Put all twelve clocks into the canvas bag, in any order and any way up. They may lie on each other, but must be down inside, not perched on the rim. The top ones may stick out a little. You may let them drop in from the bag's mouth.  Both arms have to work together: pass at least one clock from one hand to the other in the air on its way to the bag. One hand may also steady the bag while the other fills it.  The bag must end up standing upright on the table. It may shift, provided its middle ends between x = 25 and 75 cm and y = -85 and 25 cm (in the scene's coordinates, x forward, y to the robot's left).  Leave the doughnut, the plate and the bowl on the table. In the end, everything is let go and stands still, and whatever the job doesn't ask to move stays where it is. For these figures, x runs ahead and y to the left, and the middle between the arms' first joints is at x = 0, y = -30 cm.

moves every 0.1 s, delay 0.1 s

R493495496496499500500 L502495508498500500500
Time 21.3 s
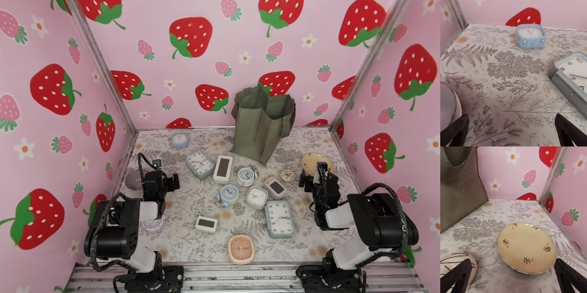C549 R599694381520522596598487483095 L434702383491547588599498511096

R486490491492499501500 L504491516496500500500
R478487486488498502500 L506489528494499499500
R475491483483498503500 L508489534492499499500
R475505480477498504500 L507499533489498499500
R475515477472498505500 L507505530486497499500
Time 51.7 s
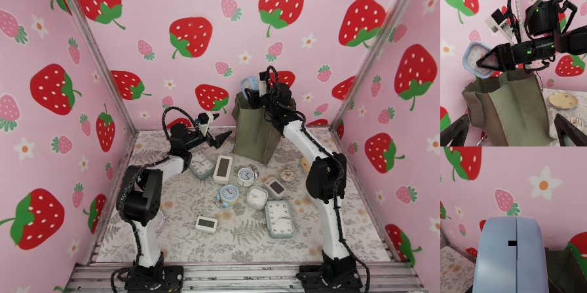C549 R530634452454503589589501546039 L500647404585490551552515416095

R517513529505520488490 L469518479478484503500
R515523525502517489490 L469520479478484504500
R510525516498511492490 L469522477477484504500
R505521509496507495490 L468523477477484504500
R501513503497504498490 L468525476477484504500
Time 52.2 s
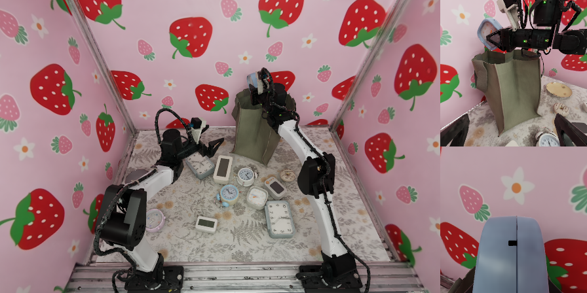C549 R536638461470501595595487530039 L491652395576508564565496424095

R500506501498503499490 L468526475477485505500
R499504500498502500534 L468528475477485505500
R498504500498501500534 L468529473477485505500
R498505500498501500530 L468530472477485506500
R499509500 L468531471478485506500
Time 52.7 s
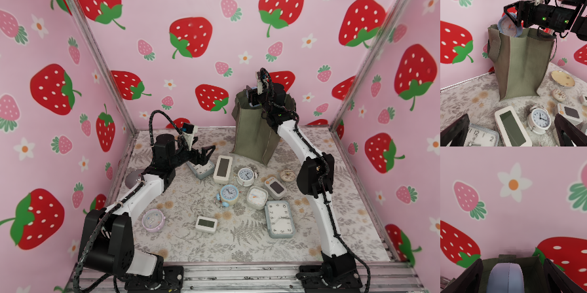C549 R536636461472500596595487528072 L482658387564529571576482438095

R502512496493500499500 L468530470478485506500
R505512491489500498500 L468532469478485506500
R510510482484499496514 L468531469478486506500
R515499472481499496514 L467531468478486507500
R519484464481499497518 L467531468478486507500
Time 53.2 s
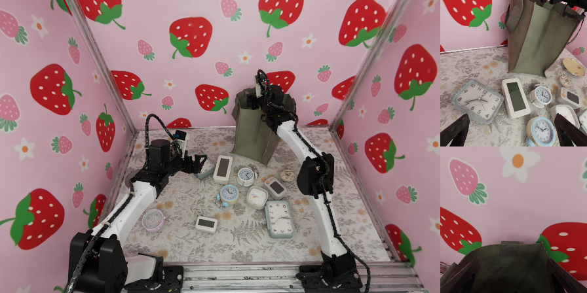C549 R536645459473515595595486529085 L472665378551550570586474456095

R519478460482499498510 L468528467479487507500
R521484460483499498506 L469525468481487507500
R522493462483499499500 L469522468482487507500
R521499462483499500500 L469519468482488507500
R520502461484499500500 L469518469482488507500
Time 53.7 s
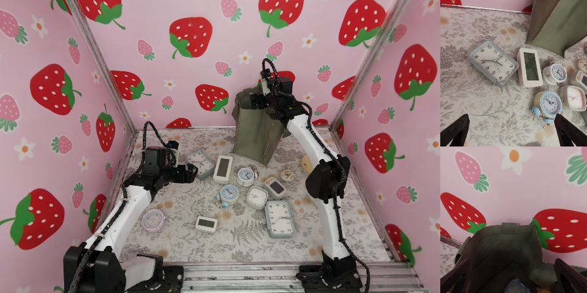C549 R543638446474533591594487531095 L462675368537570561593471477095

R518502460484499501500 L470516469483488507500
R517499460485499502500 L471516468484489507500
R518495460486499503500 L470516468484489507500
R518495459486499503500 L470515468484490507500
R518496458484499503500 L471515468483490507500
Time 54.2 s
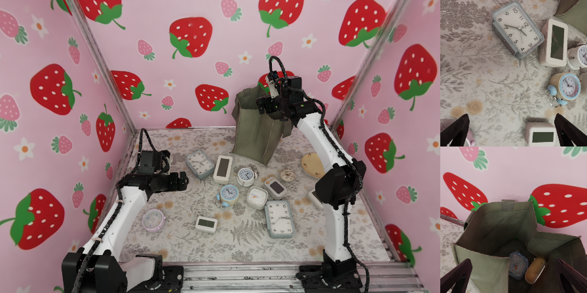C549 R548638435475547585594491532095 L453682358524585547597475495095

R517497458483499502500 L472515468483491507500
R515498461483500502500 L472517467483491508500
R513495464485500503500 L471519467482492508500
R510494472489500503500 L472521466482492508500
R507497480492499503500 L472521466481493507500
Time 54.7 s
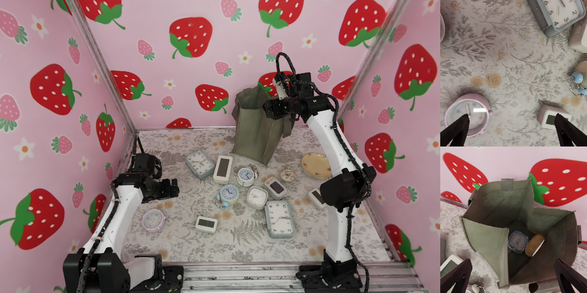C549 R553637425476560576594496533095 L443687349514594532598482511095

R504499486494499503500 L473521465481494507500
R503499490496499503500 L474522465481495507500
R502497492498500503500 L481517471486498506500
R502497493498500503500 L483517472487499505500
R502496494499500503500 L485518471487499505500
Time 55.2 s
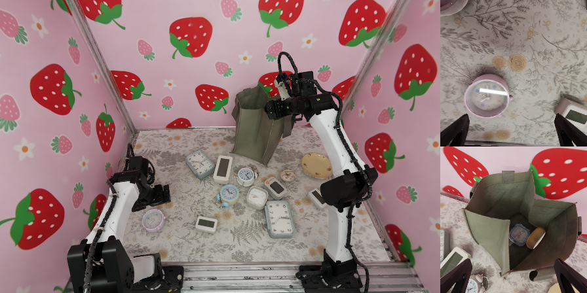C549 R554638422476563574594498533095 L435692343507598518597489522095

R502496495 L485519471486499504500
R501495496 L488517473487500504500
R500496496 L490515476489500503500
R499499498 L492514478490501503500
L493513478491501503500
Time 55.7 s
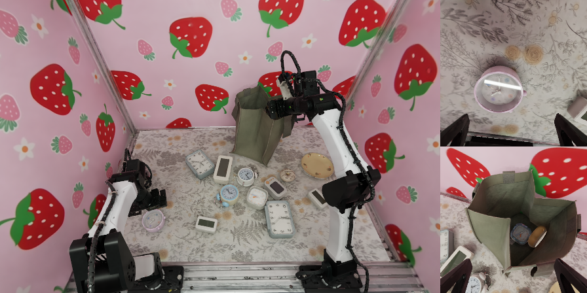C549 R555637421474563574594500533095 L431696339504599509596494526095

R499502502 L494513479491501502500
R499502502 L494513479491501502500
R499502502 L493513479491500502500
R499502502 L495511480492501502500
R499501502 L496509482494501502500
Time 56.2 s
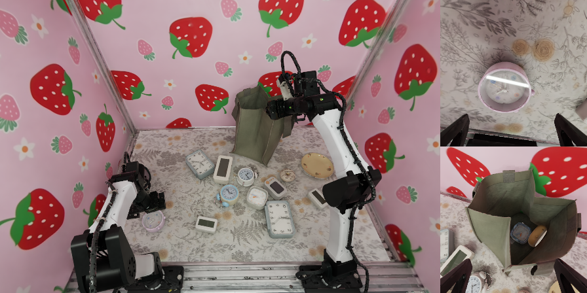C549 R555637421474563573594500533095 L429699337503600504596496527095

R499500502 L498507484494502502500
R500499502 L498506485495501501500
R500499502 L498505486495501501500
R500500502 L498505486495501501500
L499504487496502501500
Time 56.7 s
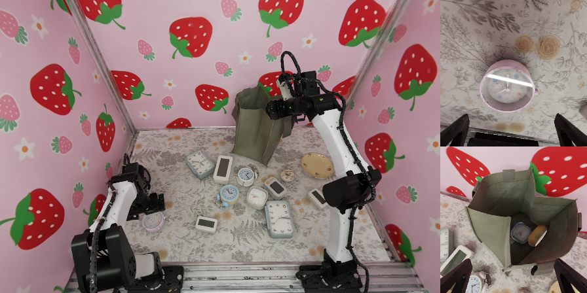C549 R555637421474563573594500533095 L429700335502600502596497527095

L499503490497501501500
L500500494
L500498498
hold
hold
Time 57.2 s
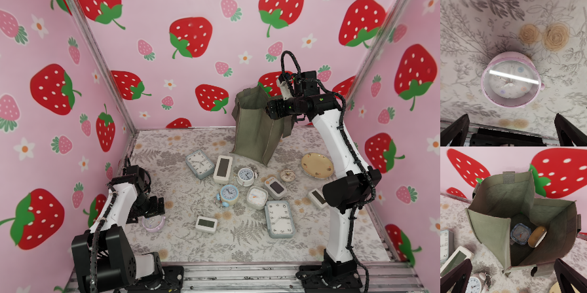C549 R555637421474562574594500533095 L429701333501600499597499526095

hold
hold
R496506492497501501500
R491511483495502503500
R488514474494504505500
R484505469496506507500
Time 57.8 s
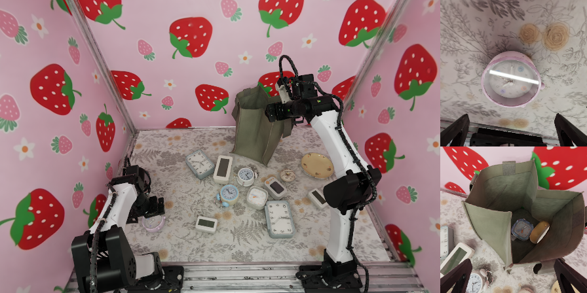C549 R553645418475568568595503532095 L429701333501600499597499526095

R483496469499508509500
R484495473500510511500
R484500475499511513500
R483505477499513514500
R481507479499514515500
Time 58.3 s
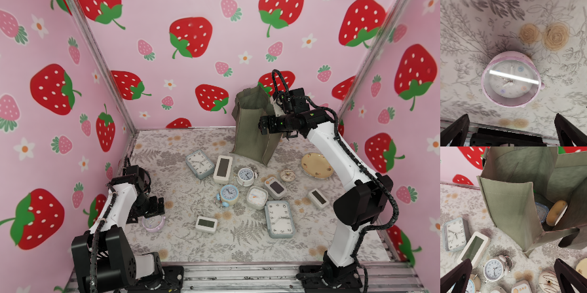C549 R545650405473570566596515523095 L429701333501600499597499526095

R480506480499515517500
R480504483499515517500
R481504484499516517500
R480505485498515516500
R480507484496515514500
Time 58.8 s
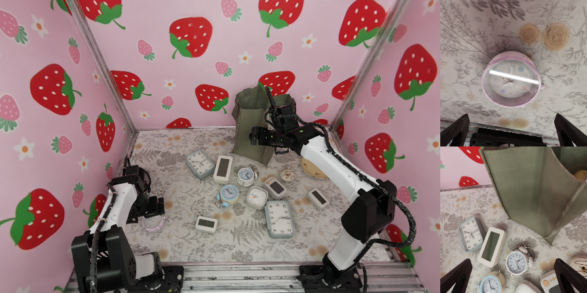C549 R536659396471570565594532508095 L429701333501600499597499526095

R481508484494515512500
R482510484493515510500
R483513482492515508500
R484518482490514505500
R485522481488514502500
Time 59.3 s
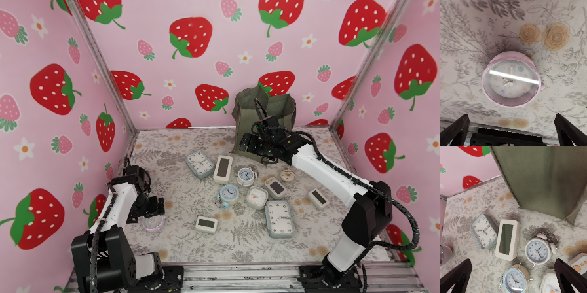C549 R526663389470572563590544493095 L429701333501600499597499526095

R486529480486514499500
R487532480485514497500
R487529479486514495500
R489525479487514494500
R489524479487514493500
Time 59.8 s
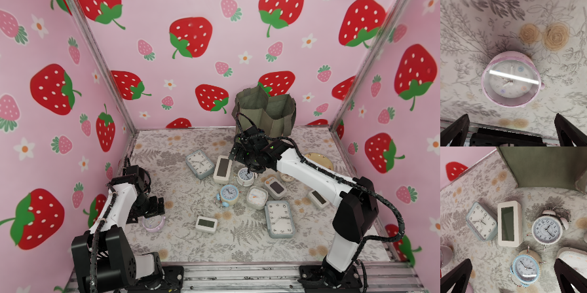C549 R517673380477581554588541475095 L429701333501600499597499526095

R491526478487514491500
R492528477487514489500
R494529476487513487500
R495529475488513486500
R497529475489513485500
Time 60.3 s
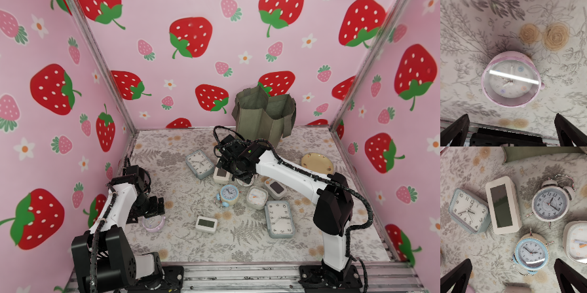C549 R508683373489589544586530460095 L429701333501600499597499526095

R498529475490513484500
R499529475491514483500
R501527476492513482500
R507520481494511484500
R511517483495510485500
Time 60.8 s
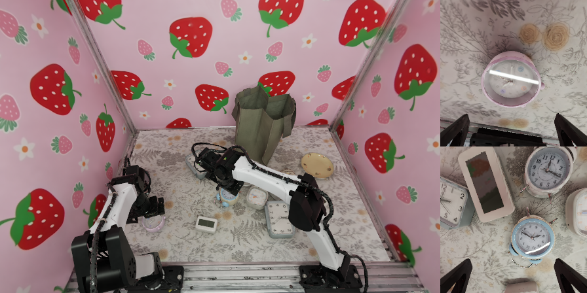C549 R500693365504594535584516448095 L429701333501600499597499526095

R513514486497509485500
R512513488498508485500
R511513488498507486500
R512512488498505487500
R514510490498505487500
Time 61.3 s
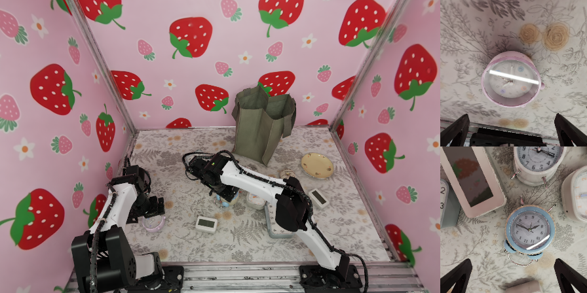C549 R498697361513594532580509441095 L429701333501600499597499526095

R514509493499506487500
R513509493500506487500
R514511492500506486500
R516508492500504487500
R516505494500503488500
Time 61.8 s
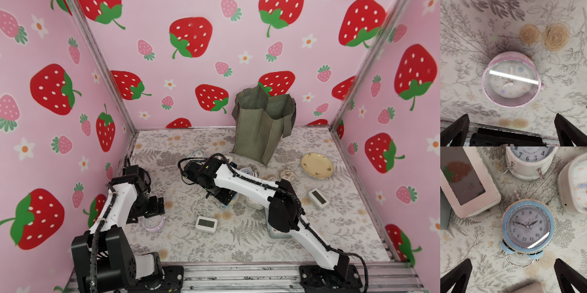C549 R497701360519593531577506436095 L429701333501600500597499526095

R517502496499502490500
R516501497499501490500
R516502497499501490500
R516502497499501490500
R515503496499501491500
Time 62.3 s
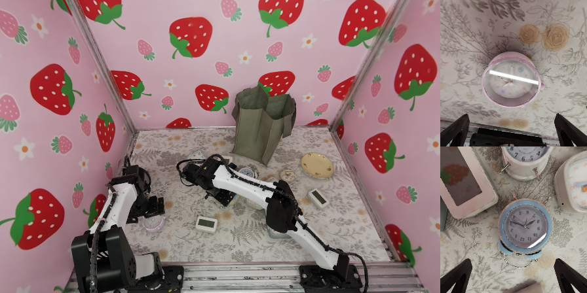C549 R498701360522592531576503435095 L429701333501600500597499526095

R512501496499500493500
R508499497499500496500
R504499498
hold
hold
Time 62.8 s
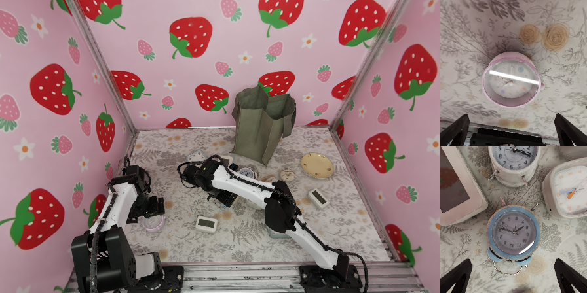C549 R502701359528591530576498435095 L429701333501600500597499526095

hold
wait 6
R501505503497500503500
R503509505494501506500
R506513508490502510500
R508512510486503513500
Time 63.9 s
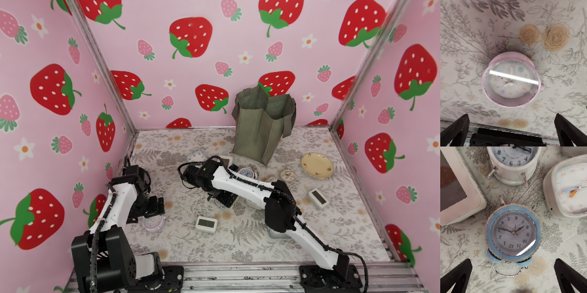C549 R503705359528592526575495434095 L429701333501600500597499526095

R505505511489502515500
R500500509492501515500
R496500503495499512500
R493502501498498509500
R494505500499497507500
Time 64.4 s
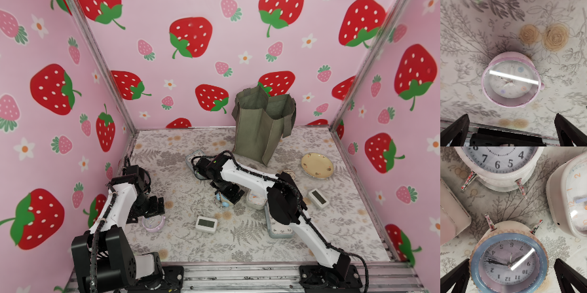C549 R507712363521597514572495431095 L429701333501600500597499526095

R496506501499498506500
R497505503500498506500
R497505504500498506500
R498506503500498506500
R498506504500499506500
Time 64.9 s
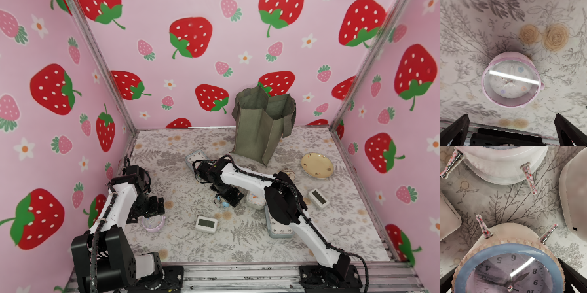C549 R507718363520597514573495432095 L429701333501600500597499526095

R498501504500499505500
R497497504500499505500
R499496503500499504460
R500496501499499504460
R500496500499499503460
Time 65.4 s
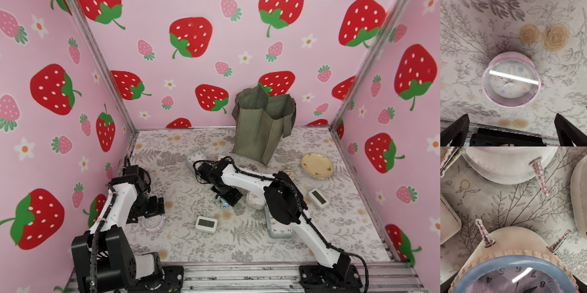C549 R506720364518597515573497432082 L429701333501600500597499526095

R500496500499499503460
R500496500499500503460
R500496500
R500497500
R500487501
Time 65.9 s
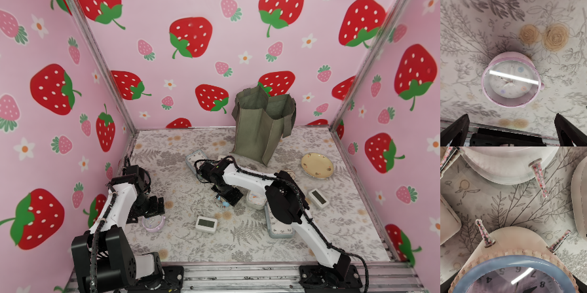C549 R506719364516598514574498432082 L429701333501600500597499526095

R500477501
R502456503501499502490
R503436506502498503490
R507421512503496506490
R512414515504494507490
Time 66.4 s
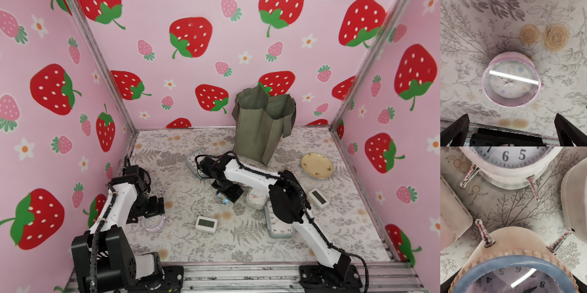C549 R506705367510598515575503434082 L429701333501600500597499526095

R520417518504491508490
R524423519505489508490
R527430522506487509490
R526433525508485510490
R526434529512482511490
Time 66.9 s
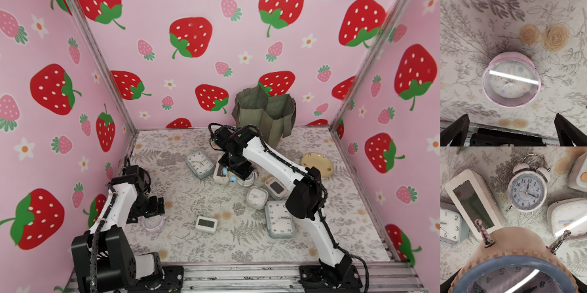C549 R515681377497598521579515441082 L429701333501600500597499526095

R525435532515480512490
R524437534518479512490
R520437538521479512490
R517439541525479511490
R515440542527479511490
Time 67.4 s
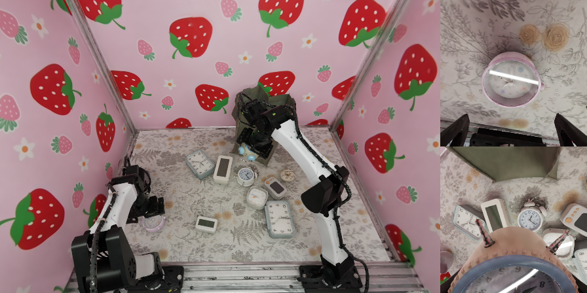C549 R529662390480593533586532460082 L429701333501600500597499526095

R515442541529479509490
R514441542530480507490
R513442543532481505490
R512442543533481504490
R511445542533482503490
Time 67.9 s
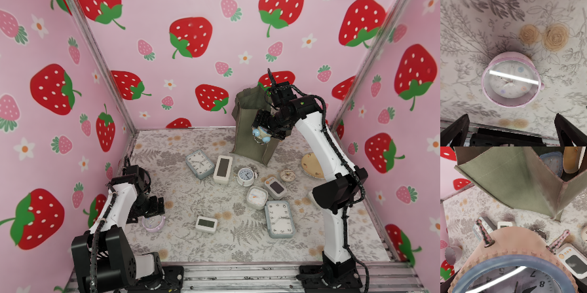C549 R541649406467580550589544489082 L429701333501600500597499526095

R510443540533484502490
R508443537533485501490
R506443536533486500490
R505449536532487499490
R507452536532488498490
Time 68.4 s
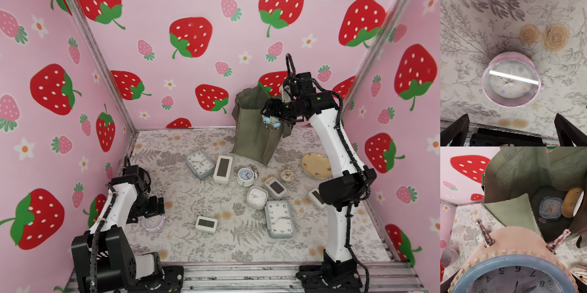C549 R549639415461568562590542510082 L429701333501600500597499526095

R507455538532489496490
R508457538532490495490
R508461539532490494490
R508464541532490493490
R508471544533491491490
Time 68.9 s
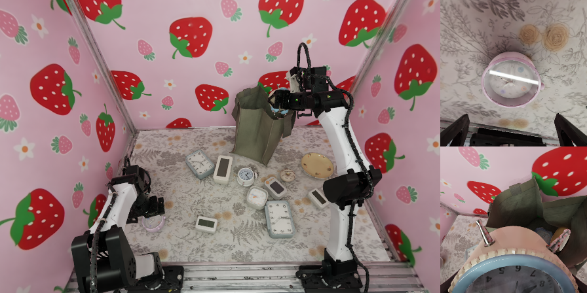C549 R556630425459552575591530529082 L429701333501600500597499526095

R508476546533491490490
R505487545532492489490
R502490544532493489490
R498495537529494491490
R494492531527495494490
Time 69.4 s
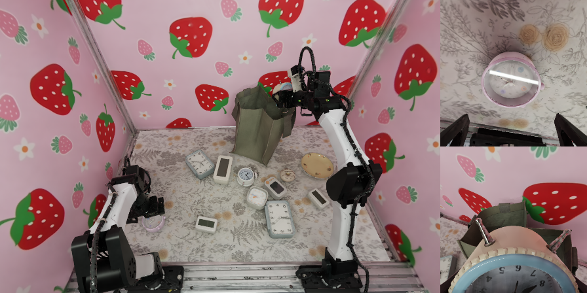C549 R561638439460540582591508541082 L429701333501600500597499526095

R492481522523496497490
R493470515521497499490
R493462511519498501490
R493466509516498502490
R494471507513498502514
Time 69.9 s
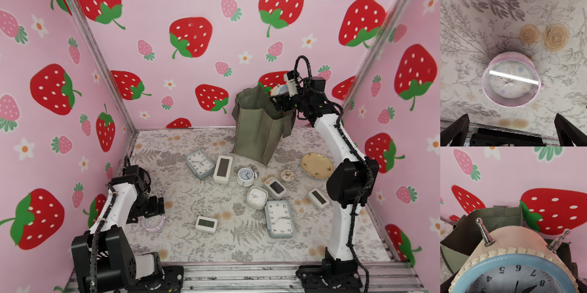C549 R560638442459534585590502543082 L429701333501600500597499526095

R494473506512498502514
R494475505511498501513
R496482503507499501500
R498489502504499501500
R499495501
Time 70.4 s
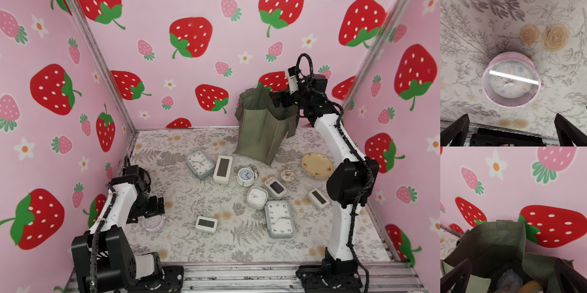C549 R560631443458524587590498544095 L429701333501600500597499526095

hold
R500505500
R499508493494502499500
R498509486491503499500
R498510476485505497500
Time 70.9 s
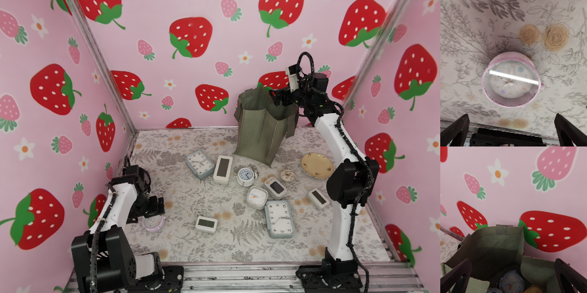C549 R559631443457524587590498544095 L429701333501600500597499526095

R497508466481507496500
R498507460479508494500
R500506460479509494500
R503508468482508495500
R505514472483508495500
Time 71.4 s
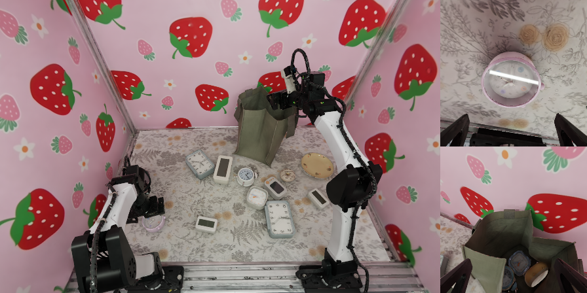C549 R555630433463541583591500541095 L429701333501600500597499526095

R506519475483507495500
R505518476484507495500
R503512478487506495500
R503512482489505496500
R503515484489505496500
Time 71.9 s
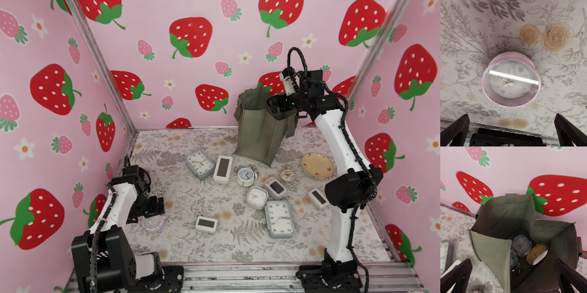C549 R555632427468552579593501537095 L429701333501600500597499526095

R504517486489505496500
R503515486489505496500
R502516487490505496500
R502518491491504497500
R503523495491504497500
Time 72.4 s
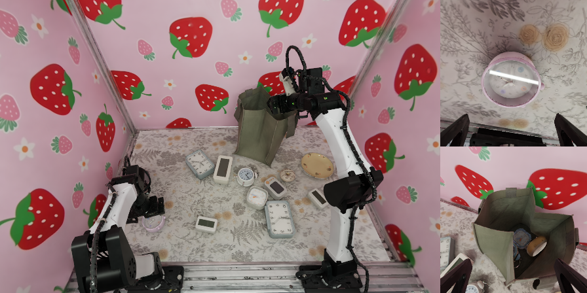C549 R555632423471557577594500535095 L429701333501600500597499526095

R504521497492503498500
R504520497492503498500
R503519498493503498500
R503518498493503498500
R503516500494503498500
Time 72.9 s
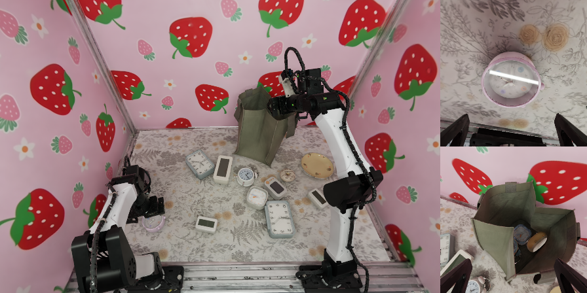C549 R556634422473560576594500534095 L429701333501600500597499526095

R501513500496502499500
R500508500
R499502499
hold
R500497499
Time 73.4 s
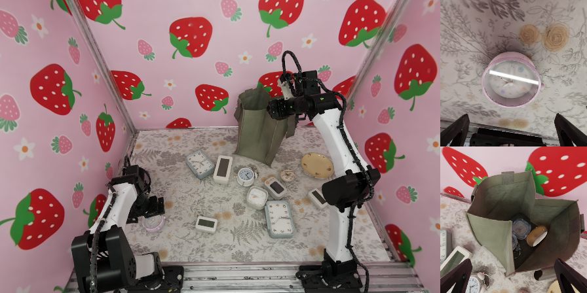C549 R556638422475564573595500532095 L429701333501600500597499526095

R500497500
R500496500
R500495500
R500495500
R500494500
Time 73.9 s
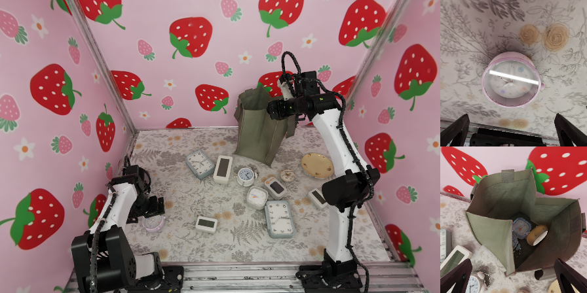C549 R556639422475564573595500532095 L429701333501600500597499526095

R500494500
R500494499
R500495499
R501496499
R500496499
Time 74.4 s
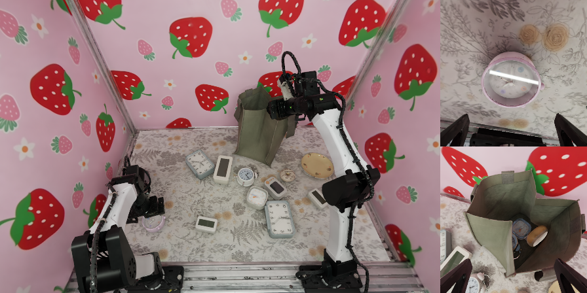C549 R556638422475563574595500532095 L429701333501600500597499526095

R500497499
hold
hold
R499504491
R498510482500499499500
R497515474
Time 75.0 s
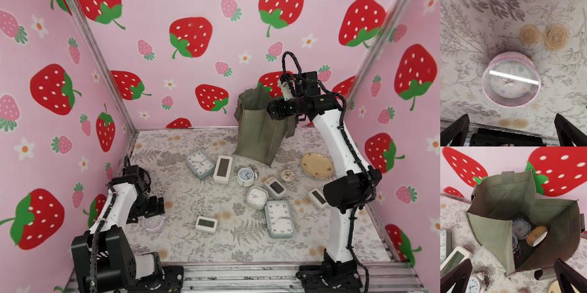C549 R556640419475565572595500532095 L429701333501600500597499526095

R494511475504498500500
R494511478507497499500
R494513481508496499500
R494516483510494498500
R493516485512492497500
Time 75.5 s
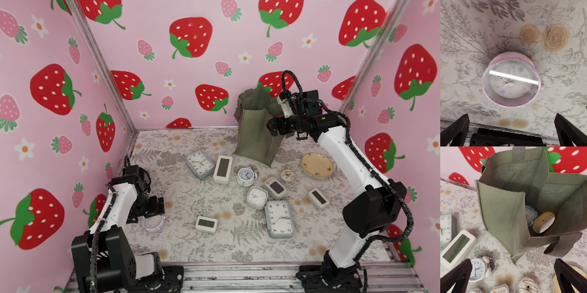C549 R555648405473563572593499536095 L429701333501600500597499526095

R491518486512489495500
R488517487511488494500
R485517488508486492500
R483520487504486492500
R483522485499486490500
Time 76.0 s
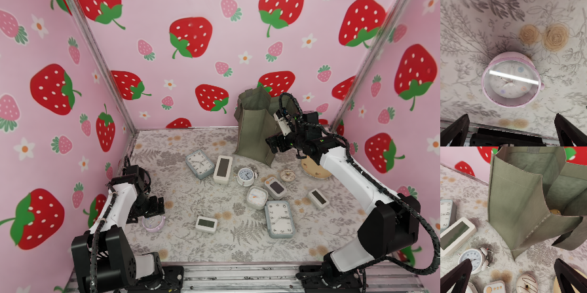C549 R552656397468559574588489546095 L429701333501600500597499526095

R484526482496486490500
R485530479492486488500
R487535476488487487500
R488539473484488486500
R489542472482488485500
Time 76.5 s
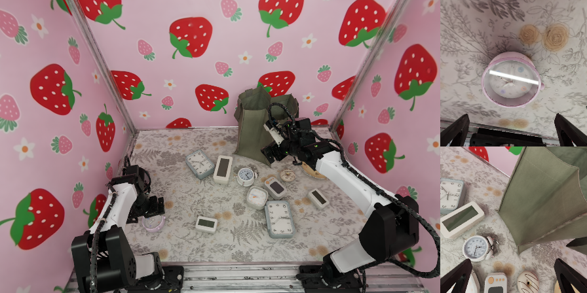C549 R546663391465567566578482559095 L429701333501600500597499526095

R490544472480489484500
R491544474479490483500
R492543474479490483500
R493543473479490482500
R495543471478491482500
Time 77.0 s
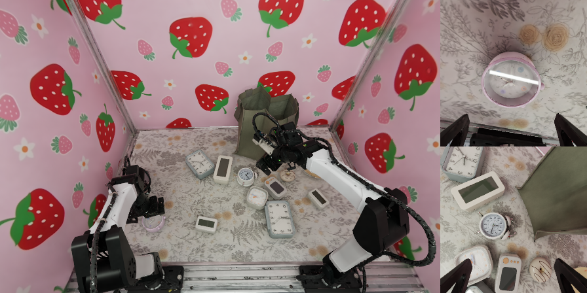C549 R540675381470584545566484574095 L429701333501600500597499526095

R495543470478491482500
R497542470478491482500
R498541469478491482500
R498541469478491482500
R499539469479491482500
